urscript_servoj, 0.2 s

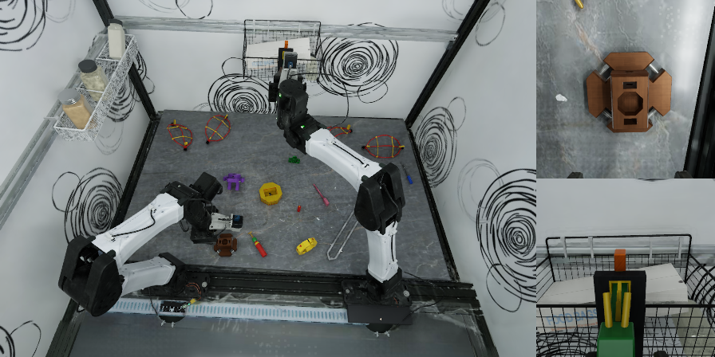R joints 39 116 106 14 39 -1, 524 -7 405, 100 3 6, 3 -100 -3, 33. L joints -29 63 41 -63 9 57, 136 198 96, 1 -18 -98, -100 -6 0, 53. Camera -197 24 930, 55 1 -84, 4 -100 1
servoj([0.6798, 2.0220, 1.8562, 0.2369, 0.6731, -0.0141]) # right
rq_move(162) # right
servoj([-0.5004, 1.0995, 0.7188, -1.1048, 0.1518, 1.0018]) # left
rq_move(105) # left

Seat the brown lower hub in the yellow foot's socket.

servoj([0.6794, 2.0223, 1.8539, 0.2841, 0.6556, -0.0188]) # right
rq_move(161) # right
rq_move(103) # left
